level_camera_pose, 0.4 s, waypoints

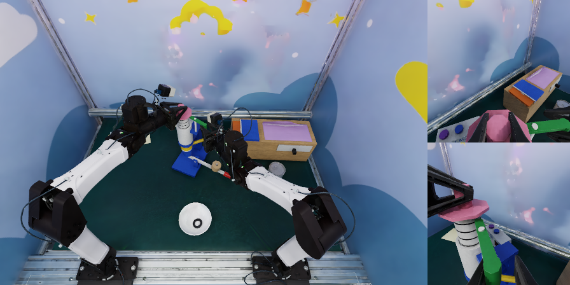R -17 570 543, -53 4 85, 85 0 53, 30. L -105 512 585, 67 13 73, 73 0 -68, 22. Camera 880, 2 77 63, 100 -2 0
R496642386447504585585500553030 L474628396567513573573500432022

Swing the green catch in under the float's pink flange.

R497641386448502585585500552030 L474627396568512573573500432018
